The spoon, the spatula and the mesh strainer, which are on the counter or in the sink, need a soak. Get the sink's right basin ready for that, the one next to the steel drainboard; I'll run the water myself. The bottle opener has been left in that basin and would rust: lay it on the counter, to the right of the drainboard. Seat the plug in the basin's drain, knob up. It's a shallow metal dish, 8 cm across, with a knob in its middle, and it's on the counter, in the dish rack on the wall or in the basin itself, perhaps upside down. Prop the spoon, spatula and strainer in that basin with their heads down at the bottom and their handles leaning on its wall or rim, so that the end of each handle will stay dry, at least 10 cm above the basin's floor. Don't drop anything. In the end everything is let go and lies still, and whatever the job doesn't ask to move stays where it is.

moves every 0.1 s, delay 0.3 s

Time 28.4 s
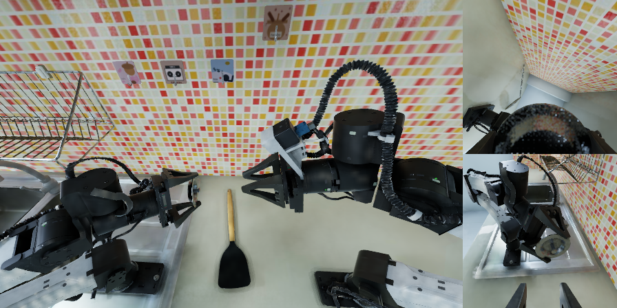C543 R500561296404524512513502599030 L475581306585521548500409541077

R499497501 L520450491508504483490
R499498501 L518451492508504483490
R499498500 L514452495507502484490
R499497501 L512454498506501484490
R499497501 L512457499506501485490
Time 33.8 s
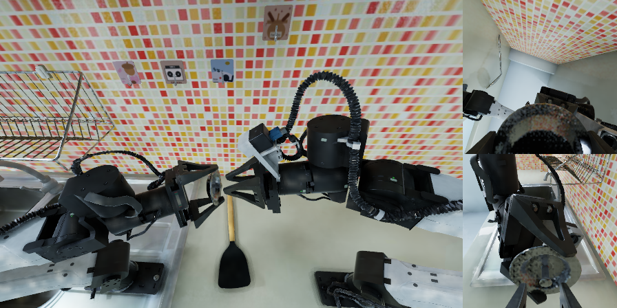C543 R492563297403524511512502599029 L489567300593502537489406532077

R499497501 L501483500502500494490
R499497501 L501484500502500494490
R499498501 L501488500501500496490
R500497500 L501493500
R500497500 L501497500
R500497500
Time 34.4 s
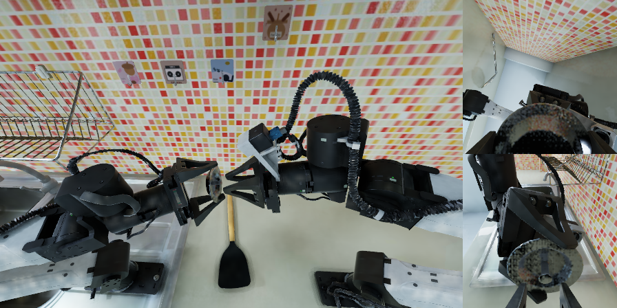C543 R492563297403524511512502599029 L489564300593498537486406531077

R500497500
R500497500
R500497500
R500497500
R500497500
R500497500
R500497500
R500497500
R500497500
R500497500
R500497500
R500497500
R500497500
R500498500
R499498500
R499497500
R497497500
R495498501
R493498502
R492497503
R492495503
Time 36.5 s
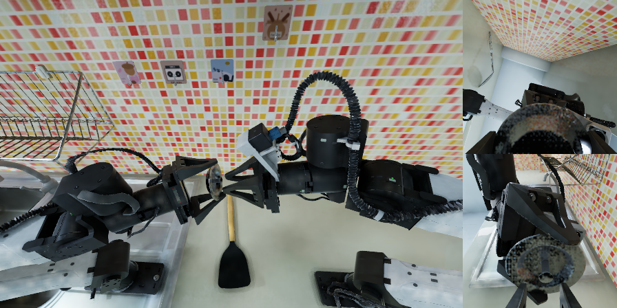C543 R491563297403523511512502599029 L490563300593497537484406531077

R493494503
R495494502
R496495502
R497496501
R498496502
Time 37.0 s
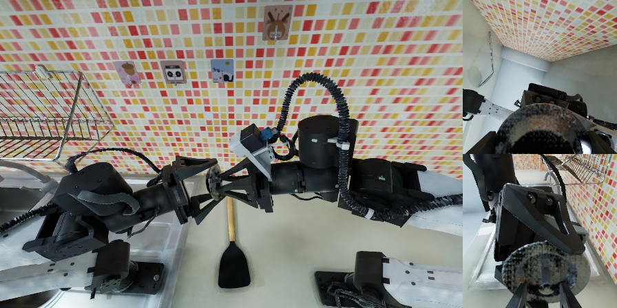C543 R488564297404524511512502599029 L490563300593497537484406531077

R499496502
R499496501
R499496501501500500471
R499497501501500500471
R499497501501500500488
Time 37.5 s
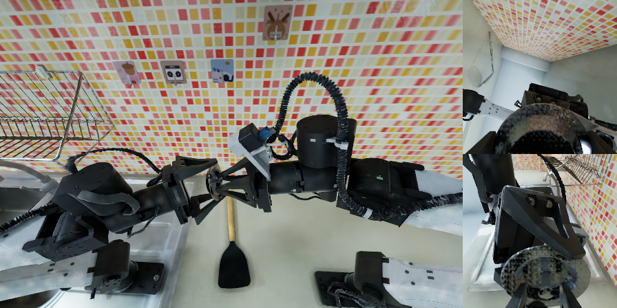C543 R488563297403524511512502599029 L490563300593497537484406531077

R499497500501500500489
R499497500500499500489
R499497499
R499497499
R499497500
R499497500
R499497499
R499497500
R499497500
R499497500
R499497500
R499497500
R499497500
R499497500
R499498500
R499498500
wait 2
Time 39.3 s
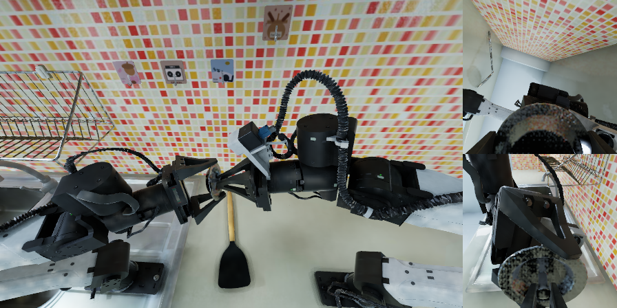C543 R488563298404524512513502599012 L490563300593496537484406531077

L500502500500500500517
L500502500500500501517
L500502500500500501516
hold
hold
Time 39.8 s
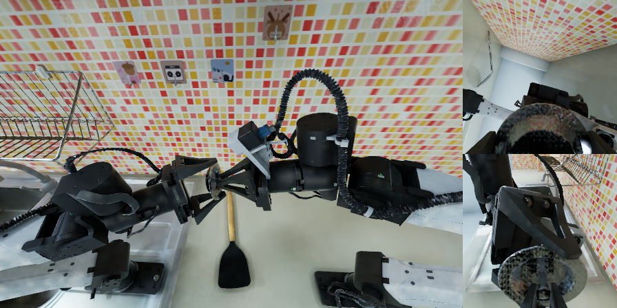C543 R488563298404524512513502599012 L490563300593496537484406531084

hold
L495502498
L490502496
L478506493501499502500
L468510491501499504500
R499502502500500499490 L465522495502498511500
R498507504499501496490 L468536502502496518500
R494514512498502490490 L475550511502495527494
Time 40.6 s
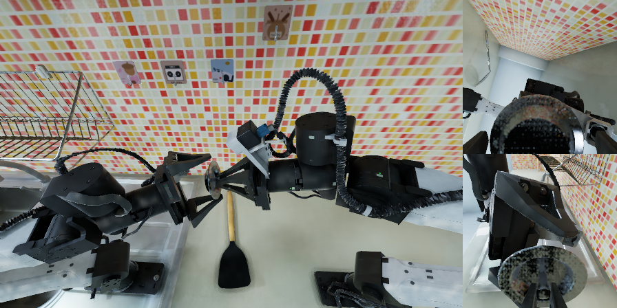C543 R488562298404524512513502599012 L486561299593493537481406530093

R491521518497503485490 L479556513503496532494
R490532525495503478490 L479555511503498533492
R491543528494504473490 L478553508503500533495
R498539522495504477490 L485541499502504525500
R500542520494504476490 L483540498501504524495
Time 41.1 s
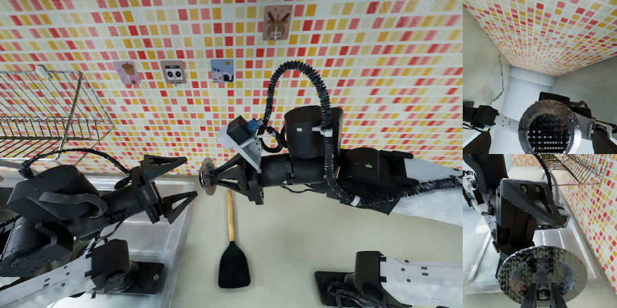C543 R484563301405528512513502599012 L472567304586506550494403524087

R502544519494504474490 L481541499500504525495
R501537518495504477490 L483535499500504521500
R502543518495504475490 L480536499499503521495
R505547517494504474490 L479540498498504523495
R504541515495503476490 L481536497497504520500
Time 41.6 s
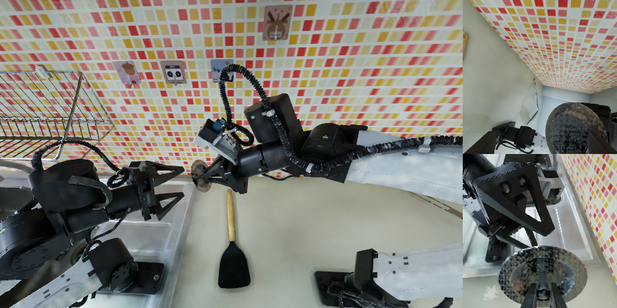C543 R478572309414550511515503599012 L463579310577528558520404520079

R505545513495503475490 L478536497497504521500
R507547512494502473490 L476537495497504521500
R507543510495502475490 L478533493496504519500
R508546508494501474490 L475534492496504519500
R510548505494501473490 L474535491495505520496
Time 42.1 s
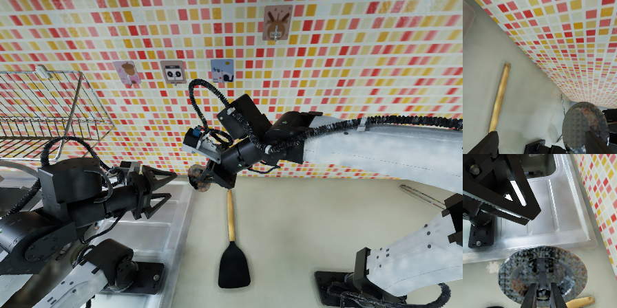C543 R474582315427568511518503598012 L453588315563545563541411521075

R509545504494500474490 L475533491495505518496
R510547500494500473490 L475532488494505518500
R511549496494499472490 L475532485494506517500
R512547494494499473490 L475531485494506516500
R514548493494499472490 L475531483493506515500
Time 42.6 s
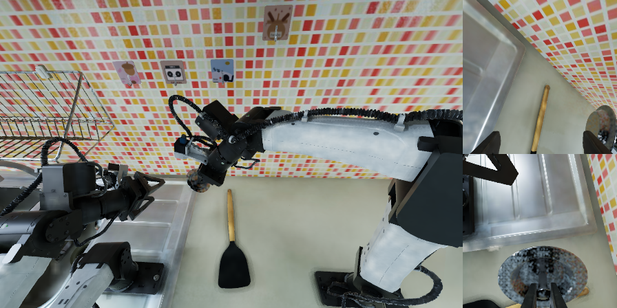C543 R471594322444582510521503598012 L438598317544559567560425527071

R516547491494499472490 L477532481492508514500
R516547490494498471490 L477533480491508513500
R518546487494498471490 L477532480490509511500
R520546485494498471490 L478531480490510509500
R523545484494498471490 L478529481490510508500
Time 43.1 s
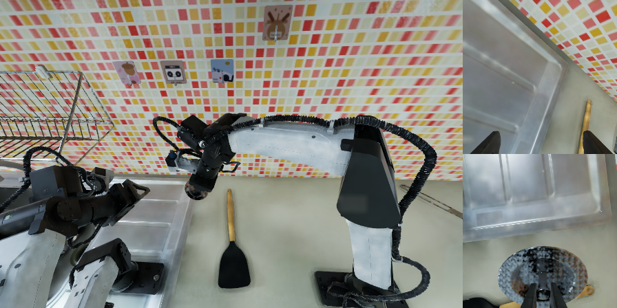C543 R467606323462592506520502598012 L421606316522571567575444535071

R524537486495499475490 L491523484493511504500
R525534487495499477490 L490520486494512504500
R527532487496499478490 L484519487493511504500
R524533487496499478490 L474520487492509504500
R524531487496500479490 L479515491494508504500
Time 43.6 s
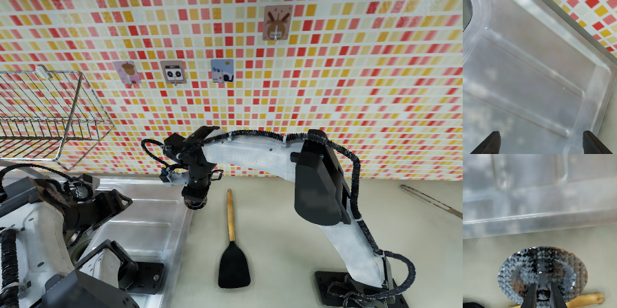C543 R465618321479598503517501599012 L406613312509580559584462539071

R525529488496500481490 L474509493496509507500
R526525489496501483490 L471508493497509507500
R526523490496501484490 L464509491496508507500
R526523490496501485490 L473510492496507504500
R525523490496501485490 L475511491496508504500
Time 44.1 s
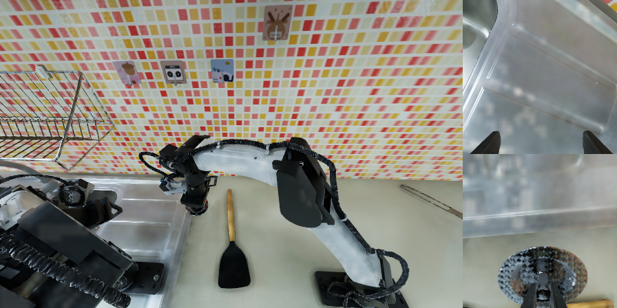C543 R465624320487599503516499599012 L394619308507586550589472536071

R525523490496501485490 L473511490496509504500
R525523490496501485490 L468514489496508503500
R525523490496501486490 L477512490497507502500
R525522490496501486490 L479514490497508502500
R525521490496501486490 L478516488497508502500
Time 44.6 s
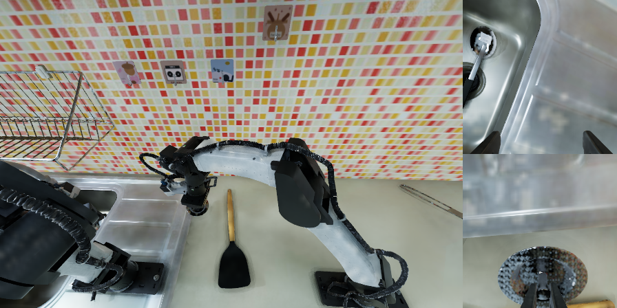C543 R465626320489599503516499599012 L379623305502590545593482532071

R525521489496501486490 L474521486496509501500
R525521489496501486490 L481517488497507500500
R525521490496501486490 L483520488497508500500
R525521489496501486490 L483523486497509500500
R525521489496501486490 L481529483496509499500
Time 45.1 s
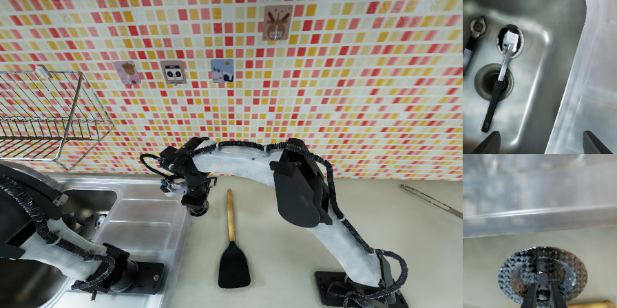C543 R465626320489599502516499599012 L364629301498592540596490526071

R525521490496501486490 L488524486497507498500
R525521489496501486490 L491526486497508498500
R525521489496501486490 L493530485497509498500
R525521489496501486490 L493537481497509497500
R525521489496501486490 L498531484498508496500
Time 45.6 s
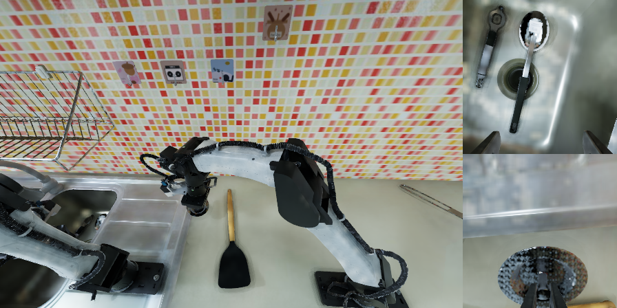C543 R465626320489599502516499599012 L352637296496593535598498518071

R525521489496501486490 L500532484498508497500
R523519490496501487490 L501534484497509497500
R520513492497500489490 L502541482497509496500
R515506494498500492490 L506535485497508495500
R512501495498500495490 L508532487498507495500
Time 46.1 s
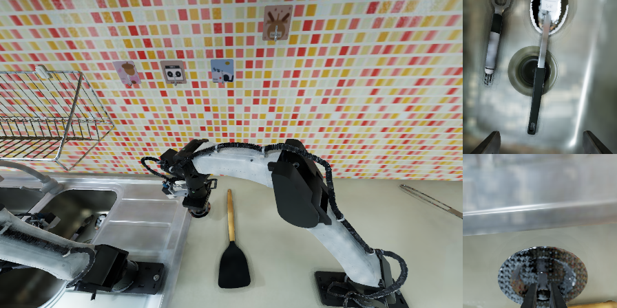C543 R467629319493600502516499599012 L345648290495595531600502509071

R510500495498500495490 L510528490499507495500
R510500495498500496490 L512528491499506494500
R510500496498500496490 L515526491499505493500
R509500496498500496490 L517521493500504493500
R509499496498500496490 L517518496501503493500
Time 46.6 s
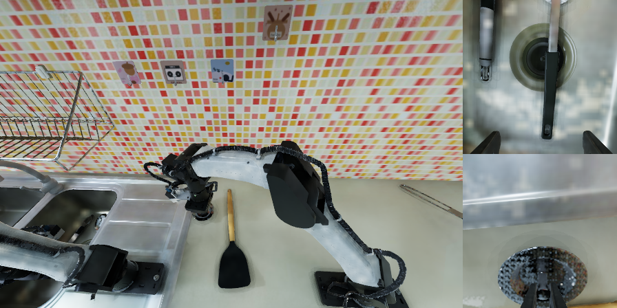C543 R469631318497600501516499599012 L340660285495596527600505501071

R509499496498500496490 L519517497501502492500
R509499496498500496490 L521517499501501492500
R509499496498500496490 L522516499501501491500
R509499496498500496490 L523515499501501491500
R507499497499500497490 L524515500501500490500
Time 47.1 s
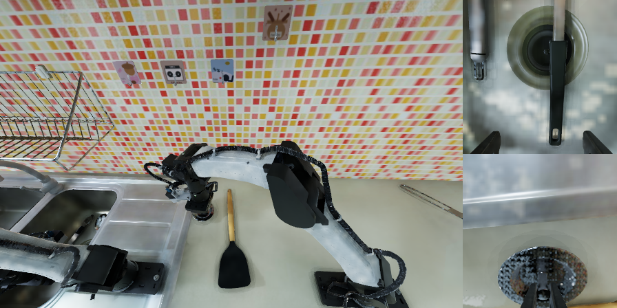C543 R469631318498600501516499599012 L338666283494597525600507496071

R505499498 L524514500501500490500
R503499499 L524511501502500490500
R502499499 L524509501502500490500
R502499499 L524508501502500490500
R502499499 L525508501502500490500
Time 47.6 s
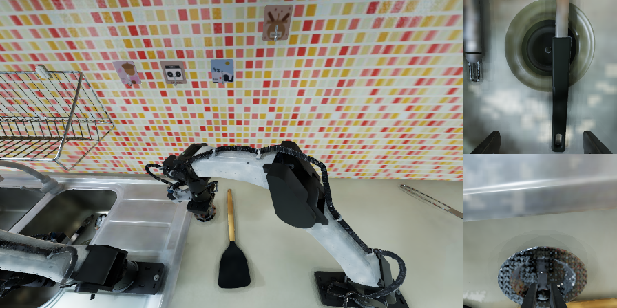C543 R471631317500600500516500599012 L338669282494597525600507496071

R502499499 L526508501502500490500
R501499499 L526508501502500490500
R501498499 L527508501502500489500
L527508501502500489500
L527508501502500489500
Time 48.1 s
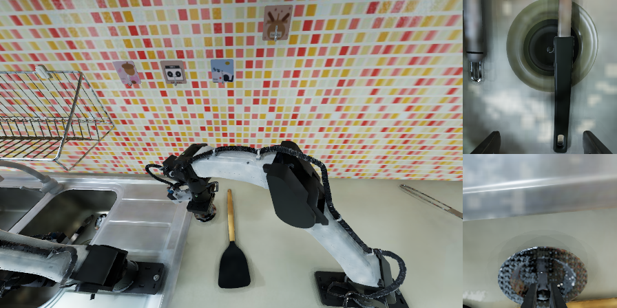C543 R471632317501600500516500599012 L337669282493597525600508496071

L527508501502500489500
L527508501502500489500
L527508501502500489500
L526507501502500489500
L524505501502500490500
R500498501 L521503501502500492500
R500498501 L518502502502500493500
R500498501 L517501502502500494500
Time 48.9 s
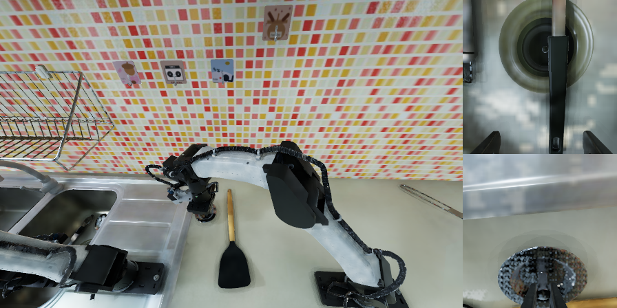C543 R471632317501600500516500599012 L339671282496597525600506495071

R499498501 L517501502502500494500
R499498501 L517501502502500494500
R499498501 L517501502502499494500
R499498501 L517501503502499494500
R499498501 L516501503502499494500
R499498501 L514501503502499494500
R499498501 L514501503502499495500
R499498501 L513501503502499495500
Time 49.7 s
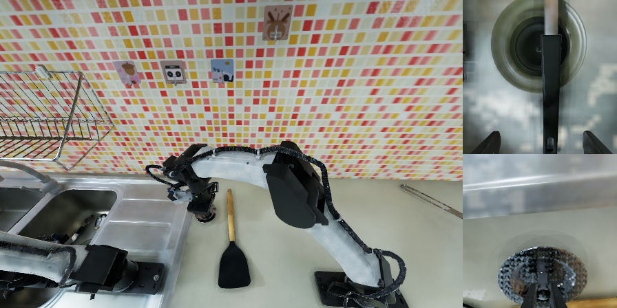C543 R471632317501600500516500599012 L340671282497597525600504495071

R499498501 L513500503502499495500
R499498501 L513500503502499495500
R499501501 L512503501502499495500
R499503501 L510505500501499495500
R499509501 L509511500501498495500
R499514500 L507516500501498496500
R498517501 L503518502501498497500
R494516503 L498517503
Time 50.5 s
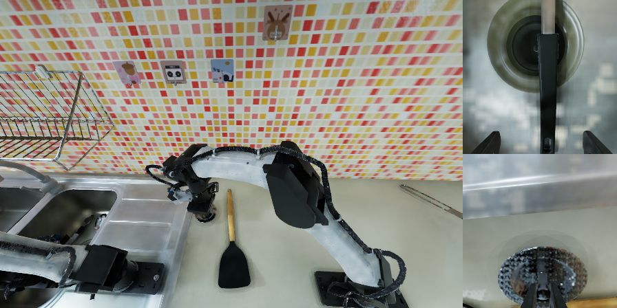C543 R471632317502600499516500599012 L341672282499597525600502496071

R491512505502500504490 L493515505
R491510505502500504490 L491513506501498503500
R492508505501500504490 L491512506501498503500
R492508504501500503490 L491511506501498503500
R492507504501500503490 L492511506
